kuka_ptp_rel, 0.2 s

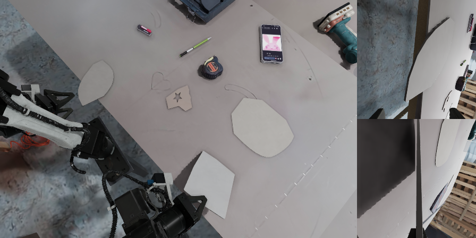R joints 86 79 36 -49 56 -9, 151 -56 94, 82 -7 -56, 57 15 81, 3. L joints 134 105 44 -65 44 47, -15 414 38, 80 17 -57, 56 13 82, 63. Camera 112 -8 699, 18 26 -95, 82 -58 0

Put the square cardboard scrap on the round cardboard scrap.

R: PTP_REL {A1 -0.31, A2 -0.32, A3 0.75, A4 -0.99, A5 0.10, A6 -0.46}
R: GRIP(0.0)
L: GRIP(62.8)
